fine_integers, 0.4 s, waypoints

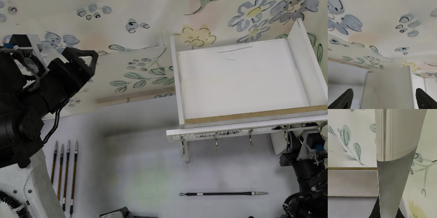R 277 -261 173, 98 11 -15, 11 -99 -1, 10. L 325 253 455, 83 -23 -51, 19 -74 64, 88. Camera 38 5 881, 40 14 -91, 5 -99 -13
27743,-26088,17255,-23201,-1184,-19976,1008,32541,25333,45483,22556,6708,11399,8815

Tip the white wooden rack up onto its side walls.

27519,-25836,16556,-23091,-1003,-19890,2848,32541,25330,45482,22556,6708,11399,8901
